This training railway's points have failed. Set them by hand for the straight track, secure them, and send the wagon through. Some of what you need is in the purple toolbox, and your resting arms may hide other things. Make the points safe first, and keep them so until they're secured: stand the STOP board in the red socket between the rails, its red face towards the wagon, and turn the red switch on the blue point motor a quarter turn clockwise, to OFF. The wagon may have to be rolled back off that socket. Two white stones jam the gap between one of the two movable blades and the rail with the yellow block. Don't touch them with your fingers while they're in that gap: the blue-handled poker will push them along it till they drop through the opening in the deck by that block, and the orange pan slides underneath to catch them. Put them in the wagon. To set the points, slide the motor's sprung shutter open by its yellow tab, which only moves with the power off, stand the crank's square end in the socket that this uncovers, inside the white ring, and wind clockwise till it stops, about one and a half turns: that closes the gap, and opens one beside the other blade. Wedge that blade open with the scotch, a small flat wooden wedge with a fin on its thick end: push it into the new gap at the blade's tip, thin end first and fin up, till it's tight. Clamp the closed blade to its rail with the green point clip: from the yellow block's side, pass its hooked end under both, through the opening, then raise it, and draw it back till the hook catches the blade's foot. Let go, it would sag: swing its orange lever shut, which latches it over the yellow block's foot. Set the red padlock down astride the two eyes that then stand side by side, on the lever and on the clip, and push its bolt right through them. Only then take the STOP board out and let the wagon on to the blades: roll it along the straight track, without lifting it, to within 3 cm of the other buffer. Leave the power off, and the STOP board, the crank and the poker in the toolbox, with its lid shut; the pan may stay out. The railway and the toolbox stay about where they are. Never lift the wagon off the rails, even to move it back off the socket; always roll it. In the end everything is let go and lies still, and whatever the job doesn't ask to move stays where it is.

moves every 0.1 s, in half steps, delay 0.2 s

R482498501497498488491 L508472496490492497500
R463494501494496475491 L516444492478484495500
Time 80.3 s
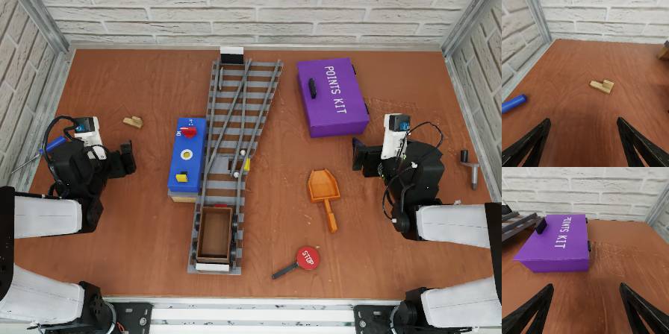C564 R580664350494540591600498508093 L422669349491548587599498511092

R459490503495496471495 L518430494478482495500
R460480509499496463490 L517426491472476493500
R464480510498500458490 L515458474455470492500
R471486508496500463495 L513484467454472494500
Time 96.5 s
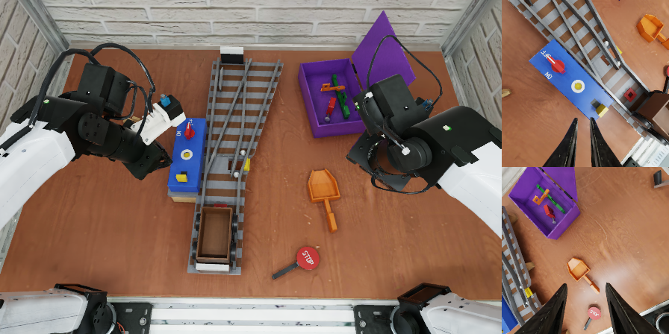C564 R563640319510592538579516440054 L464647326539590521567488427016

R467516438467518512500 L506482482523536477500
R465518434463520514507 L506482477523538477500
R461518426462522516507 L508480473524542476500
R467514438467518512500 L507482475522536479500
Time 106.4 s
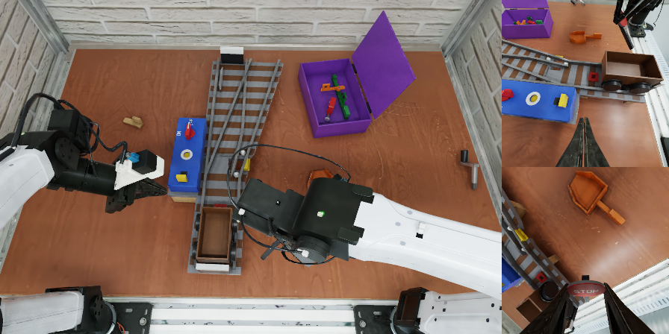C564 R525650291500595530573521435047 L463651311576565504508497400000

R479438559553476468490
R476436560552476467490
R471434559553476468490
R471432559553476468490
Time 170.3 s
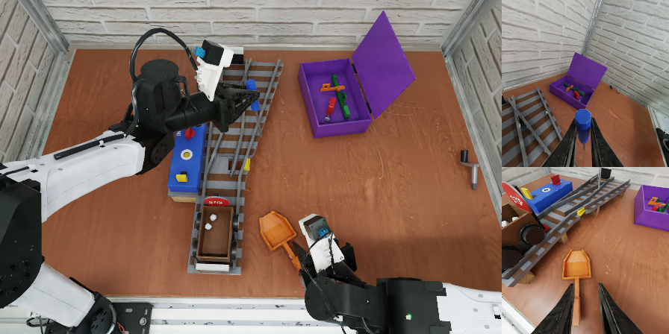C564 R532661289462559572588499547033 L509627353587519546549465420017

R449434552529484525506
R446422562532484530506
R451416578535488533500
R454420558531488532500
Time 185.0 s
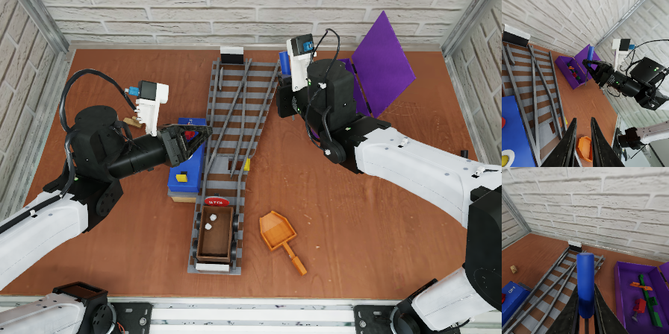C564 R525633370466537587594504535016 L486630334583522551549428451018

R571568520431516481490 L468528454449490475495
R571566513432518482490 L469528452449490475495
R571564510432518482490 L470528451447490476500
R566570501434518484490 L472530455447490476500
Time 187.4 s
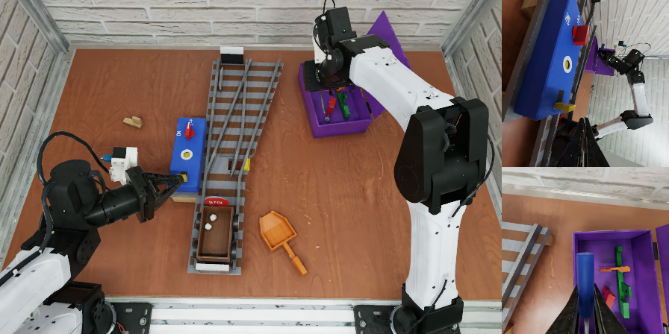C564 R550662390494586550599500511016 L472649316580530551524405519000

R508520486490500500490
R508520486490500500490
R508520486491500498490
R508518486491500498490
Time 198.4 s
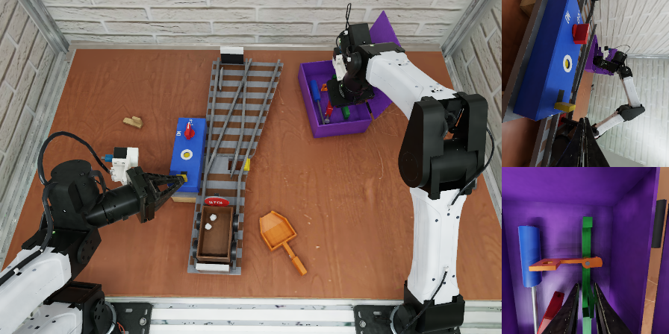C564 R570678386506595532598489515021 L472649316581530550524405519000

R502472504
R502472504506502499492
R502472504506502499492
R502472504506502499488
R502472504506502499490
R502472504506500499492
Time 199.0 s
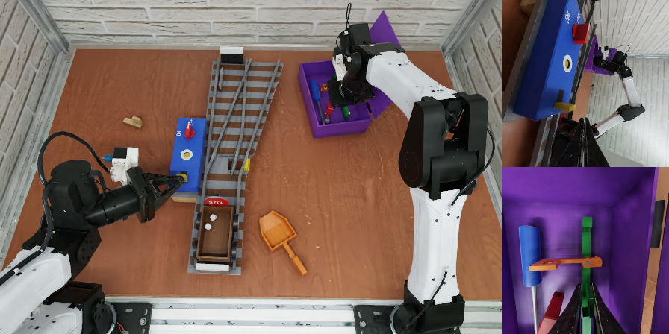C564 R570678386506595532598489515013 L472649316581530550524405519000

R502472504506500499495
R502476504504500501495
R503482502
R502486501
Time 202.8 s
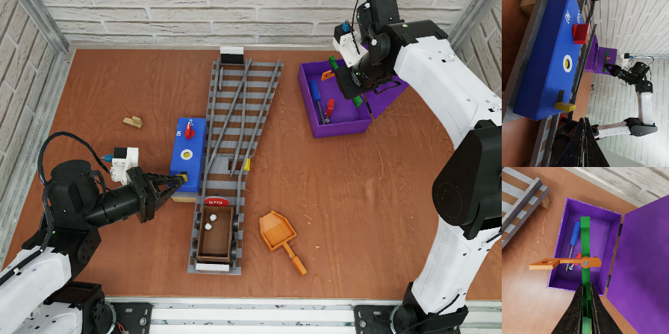C564 R564650373495592539591488539010 L472649316581530550524405519000

R440504427493436502491
R441508423490436503491
R441510423489436501491
R442508421489436501491
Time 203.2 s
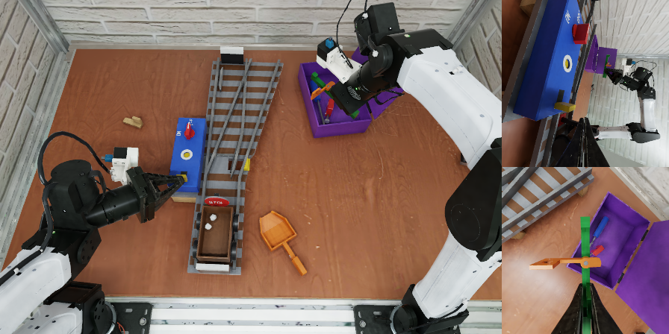C564 R557648362485593534576489564010 L472649316581530550524405519000

R443510417489436501491
R444510413486436502491
R446514417486438502491
R449518419486438502491
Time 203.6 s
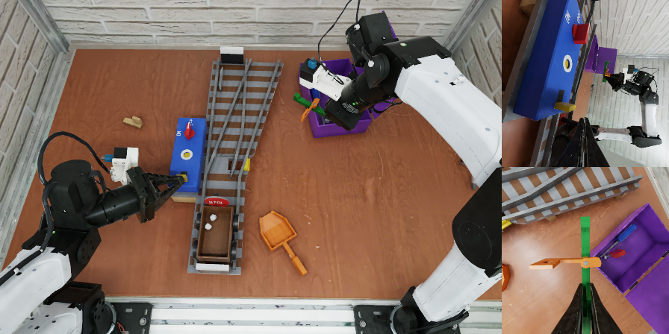C564 R549647352477594526554490583010 L472649316581530550524405519000

R452544422486442502491
R457562422486446502491
R465556442488460503491
R470564464493468505491
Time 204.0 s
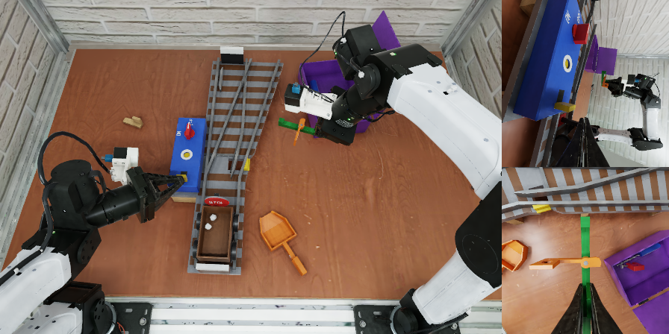C564 R544648343473595517532493595010 L472649316581530550524405519000

R472572480497476508491
R475588480497478508491
R474574485497482508491
R473570492497484508491
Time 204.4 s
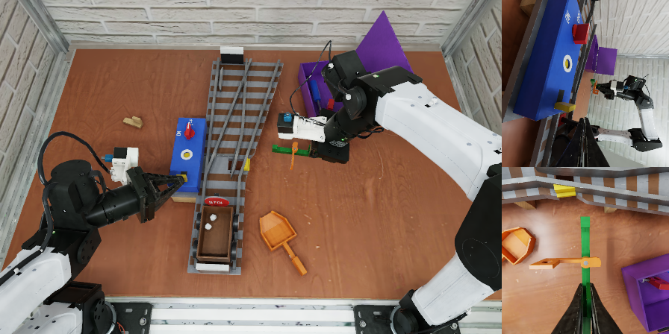C564 R541659335472596507515497599010 L472649316581530550524405519000

R475568493497486508491
R477572490493486505491
R481564485492488504491
R481556488492490504491
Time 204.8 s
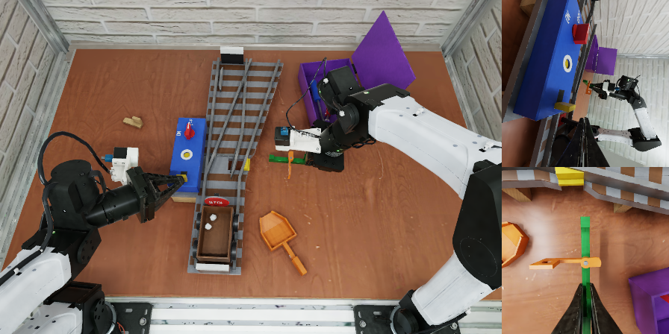C564 R540665335471595508510495599010 L472649316581530550524405519000

R484550488492494504491
R486550486489494504491
R487546484489494504491
R486546482488494503491
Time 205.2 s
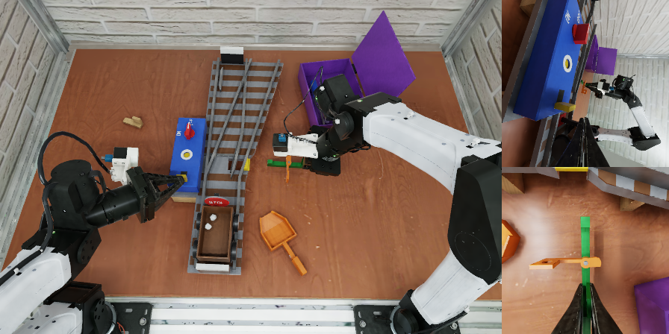C564 R539671335470595508507494600010 L472649316581530550524405519000

R488546483488496503491
R489548481488496503491
R489552479488496503491
R489546479488496503491
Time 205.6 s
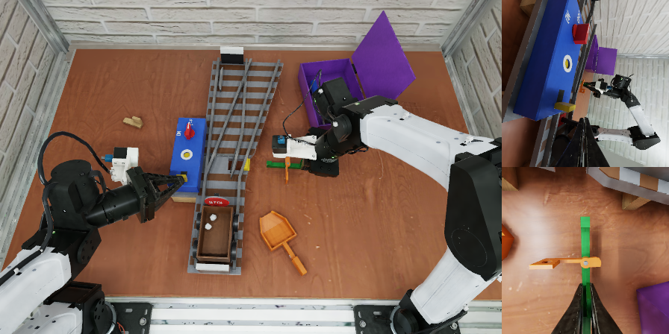C564 R539673336470595508507493600010 L472649316581530550524405519000

R488538480488496503491
R488532483488496503491
R488532480488496503491
R488532480488496503491
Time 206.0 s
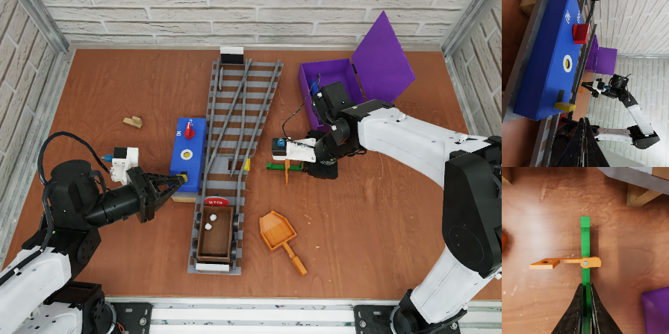C564 R539676336470595508507494600010 L472649316581530550524405519000

R488530480488496503491
R489530479488496503491
R489530479488496503491
R489530479488496503491
R489530479488496503491
R490530477488496503491
R490530477488496503491
R492528478489496501491
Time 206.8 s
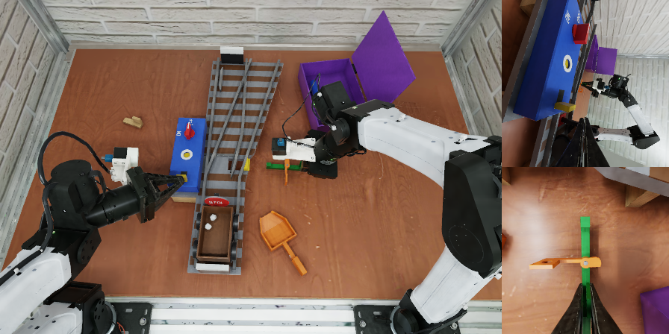C564 R538676336470595509507493600010 L472649316581530550524405519000

R492522484490496503491
R493522487492496501491
R494522485492496501491
R493520487492498501491
R493520487492498501491
R494520485492496501491
R494520485492498501491
R496520486492498501491
R496520486492498501491
R494520485492498501491
R494520485492498501491
R494524485492498501491
R494528485492498501491
R496532486492498501491
R496534486490498500491
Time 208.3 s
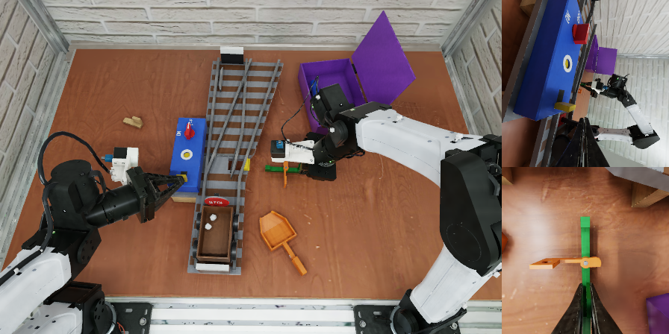C564 R538677335469595507506495600010 L472649316581530550524405519000

R496530486490498500491
R496526486492498501491
R496520486492498501491
R496520486492498501491
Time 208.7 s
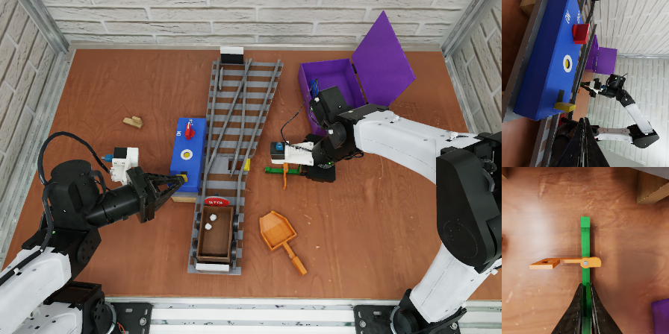C564 R538679335470595506506495600010 L472649316581530550524405519000

R496520486492498501515
R494520485492498501515
R494520485492498501513
R494520485492498501500
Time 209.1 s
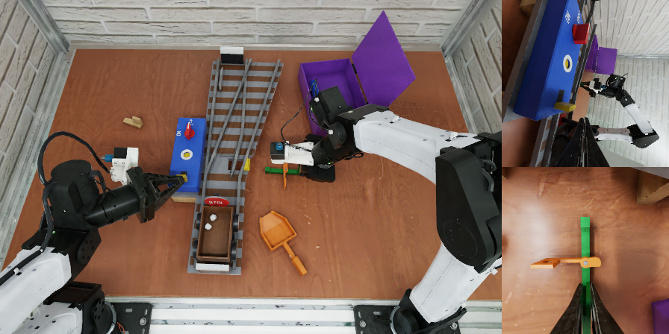C564 R538679335470595507506495600011 L472649316581530550524405519000

R497520485492498501500
R495520483492498501500
R495520483492498501500
R495520483490498500500
R495520483490498500500
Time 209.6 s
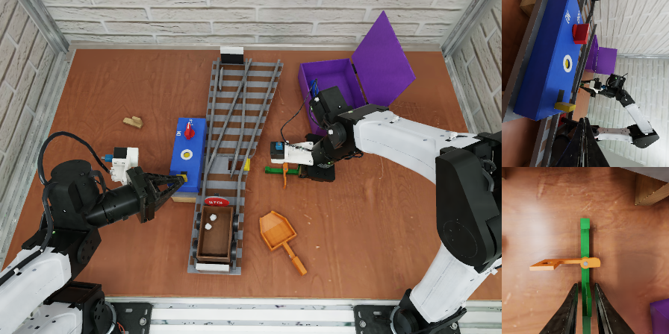C564 R538679335469595507506495600024 L472649316581530550524405519000

R498520483490498500500
R498520483490498500500
R498520483490498500500
R497520485490498500500
R498520483490498500500
R497518485492498501500
R498514486493498499500
R498514486493498499500
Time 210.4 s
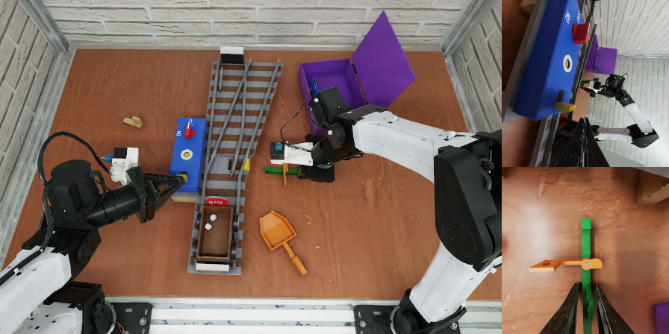C564 R538680335469595506506495600024 L472649316581530550524405519000

R498516486493498499500
R498514486493498499500
R498516486493498499500
R498516486493498499500
R498514486493498499500
R498516486493498499500
R498514486493498499500
R498516486493498499500
R503470487493498499500
R509426489493498499500
R520386491494498501500
R532360492
R552388482494516498500
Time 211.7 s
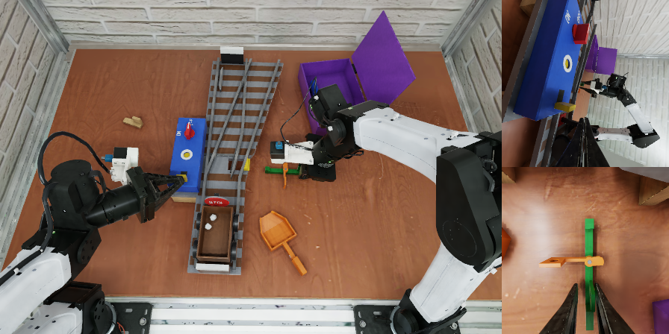C564 R538675334470595504505498600024 L472649316581530550524405519000

R565428470486530492500
R576468458479542488500
R585484463478548485500
R594488468482552484500
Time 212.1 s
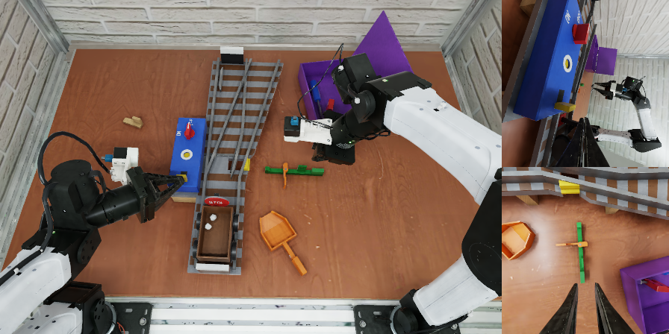C564 R543658336468594509511494599024 L472649316581530550524405519000

R597490467485554483500
R596490466485554483500
R596490466485554483500
R596490469485554483500
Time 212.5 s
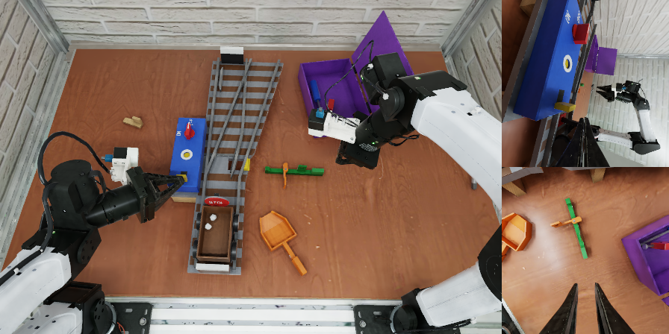C564 R557655332476597509537500593024 L472649316581530550524405519000

R596492466485554483500
R594492468485554483500
R595494470485552483500
R595496476485552483500
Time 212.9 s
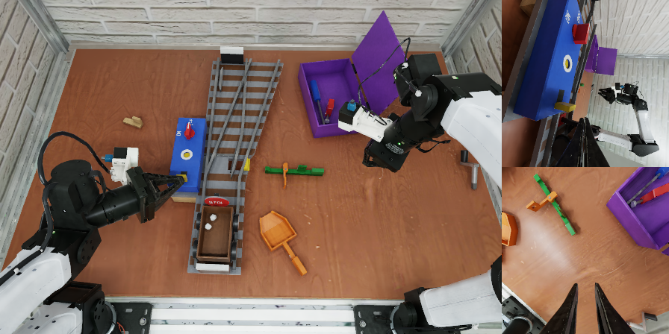C564 R571653329484598510560502580024 L472649316581530550524405519000

R596496482485552483500
R596496492486548486500
R597496503486542489500
R598504508485536490500
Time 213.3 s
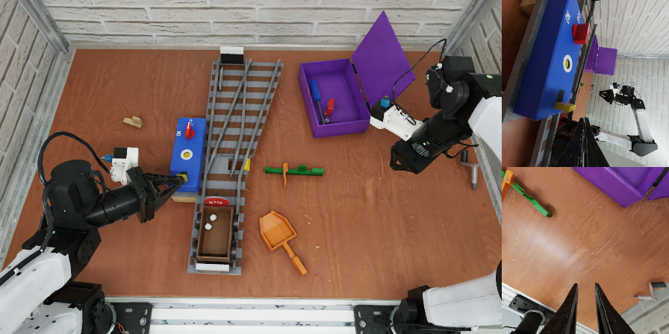C564 R586652326492599508579502561024 L472649316581530550524405519000

R567508502486524492500
R563508504487522494506
R569508509487524494506
R584508520487528494500
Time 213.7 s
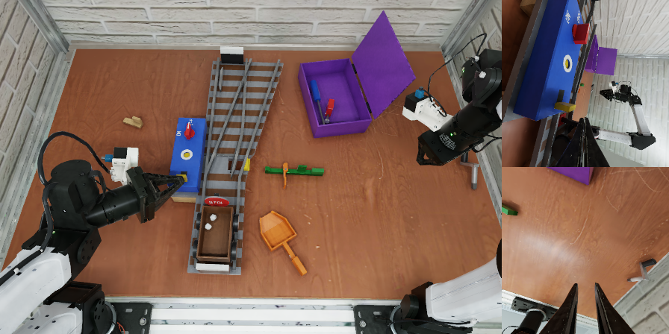C564 R599652329496600505589501546024 L472649316581530550524405519000

R567510509487522494500
R563510507487522494500
R566510506485524496500
R582512516485530496500
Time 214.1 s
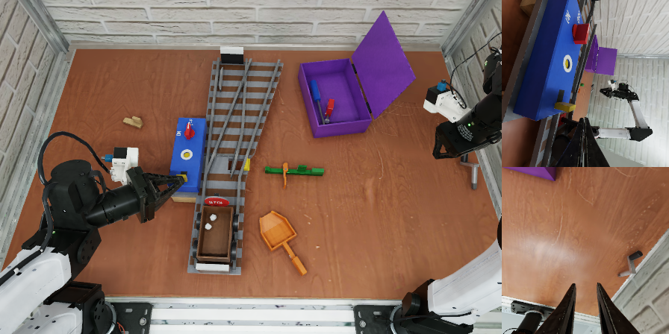C564 R610653332498600502594501534029 L472649316581530550524405519000

R565512505485524496500
R562514503485524496506
R563512504482526496506
R578514514482530496500
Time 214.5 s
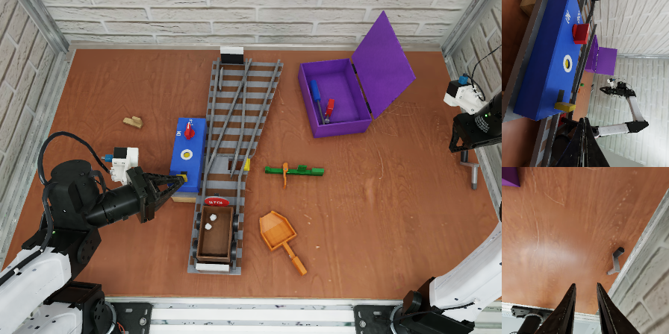C564 R621655336499600500597501522031 L472649316581530550524405519000

R564516502484524498500
R548528494481516495500
R533532493478510493500
R536534503478506493500
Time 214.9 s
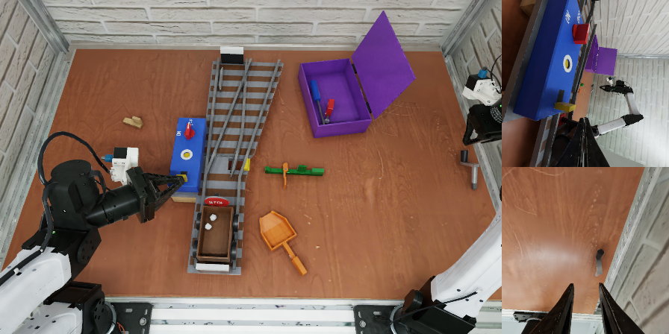C564 R632656340500600497599500511035 L472649316581530550524405519000

R528532500481506492500
R521530493482504494500
R516524490482502494500
R517524495484500495500
